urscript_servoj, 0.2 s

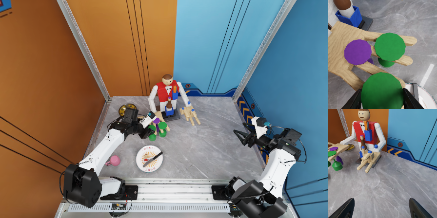R joints -47 57 55 -55 -73 -58, 249 -335 287, 80 54 -25, 56 -83 0, 74. L joints -17 74 59 -38 25 28, 304 141 190, 40 -56 -72, -81 -59 1, 55. Camera -123 55 885, 64 1 -77, 0 -100 -1
servoj([-0.8194, 1.0000, 0.9547, -0.9677, -1.2790, -1.0161]) # right
rq_move(55) # right
servoj([-0.2897, 1.2872, 1.0285, -0.6567, 0.4375, 0.4973]) # left
rq_move(106) # left

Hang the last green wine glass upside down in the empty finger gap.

servoj([-0.8194, 1.0000, 0.9547, -0.9700, -1.2801, -1.0156]) # right
rq_move(53) # right
servoj([-0.2741, 1.3104, 1.0548, -0.6401, 0.4662, 0.5201]) # left
rq_move(217) # left
